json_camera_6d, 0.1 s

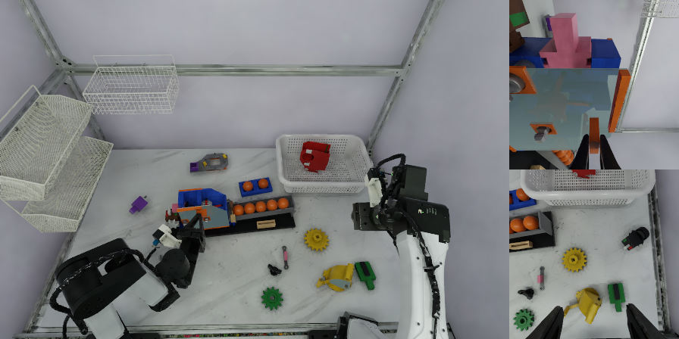R 289 123 718, -2 17 99, 100 0 2, 58. L -172 150 848, 13 -76 64, -1 -64 -77, 9. Camera 891, 1 -65 -76
{"right": {"position": [0.289, 0.123, 0.718], "rotation": [-0.001, -0.986, 0.165, 1.000, 0.003, 0.022], "gripper": 0.058}, "left": {"position": [-0.172, 0.150, 0.848], "rotation": [-0.992, -0.094, 0.087, -0.006, -0.641, -0.768], "gripper": 0.009}}

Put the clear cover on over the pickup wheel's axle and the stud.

{"right": {"position": [0.289, 0.123, 0.718], "rotation": [0.000, -0.986, 0.165, 1.000, 0.003, 0.022], "gripper": 0.059}, "left": {"position": [-0.172, 0.147, 0.850], "rotation": [-0.991, -0.098, 0.093, -0.008, -0.642, -0.766], "gripper": 0.000}}
